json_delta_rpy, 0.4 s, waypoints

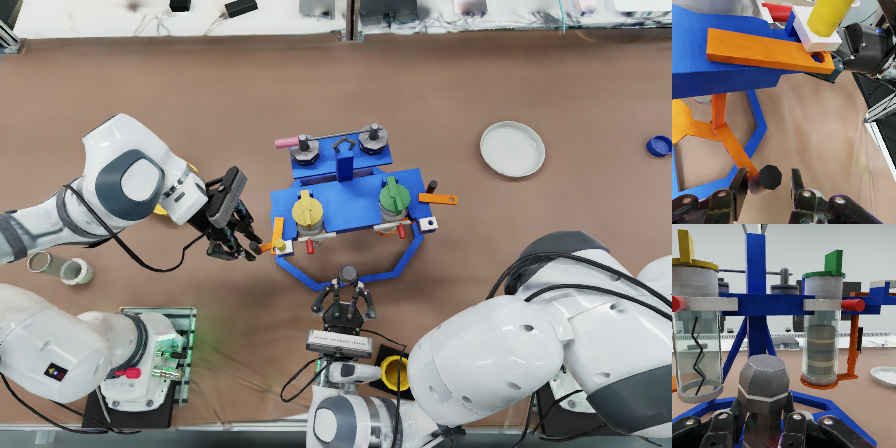R 134 20 180, 99 -13 -5, -13 -99 0, 30. L 186 227 204, -35 -52 -78, -94 18 30, 36. Camera -14 30 934, 33 2 -94, 0 -100 -2

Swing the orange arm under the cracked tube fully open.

{"right": {"position": {"x": -4.5, "y": -66.6, "z": 67.8}, "rotation": {"roll": 0.4, "pitch": 1.4, "yaw": -4.5}}, "left": {"position": {"x": -11.8, "y": -3.8, "z": 0.9}, "rotation": {"roll": 0.3, "pitch": 1.3, "yaw": -0.9}}}
